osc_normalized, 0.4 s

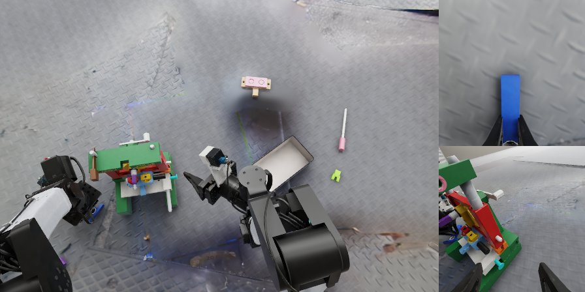R 395 -72 149, 76 59 -27, 56 -81 -19, 63. L 416 259 20, 13 19 -97, 67 -74 -5, 17. Camera 165 -64 875, 34 -10 -93, -29 -96 0

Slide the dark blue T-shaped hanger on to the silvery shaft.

[0.000, 0.000, 0.000, 0.000, 0.000, 0.000, -0.33, -0.053, -0.078, 0.005, -0.010, -0.015, -0.424, 1.00]
